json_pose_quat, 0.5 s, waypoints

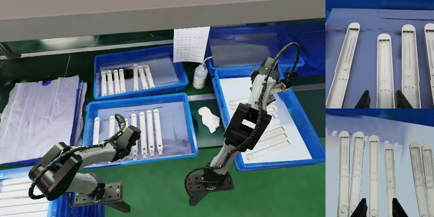R 288 -540 211, 4 -49 -87, -99 -11 1, 34. L 264 131 57, 71 11 -69, 12 -99 -4, 36. Camera -170 -40 939, 54 -4 -84, -10 -100 -2
{"right": {"position": [0.288, -0.540, 0.211], "rotation": [0.172, 0.723, -0.643, 0.184], "gripper": 0.034}, "left": {"position": [0.264, 0.131, 0.057], "rotation": [0.043, -0.919, -0.045, -0.390], "gripper": 0.036}}

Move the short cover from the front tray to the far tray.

{"right": {"position": [0.288, -0.540, 0.210], "rotation": [0.170, 0.728, -0.638, 0.185], "gripper": 0.035}, "left": {"position": [0.267, 0.127, 0.058], "rotation": [0.026, -0.919, -0.040, -0.390], "gripper": 0.035}}
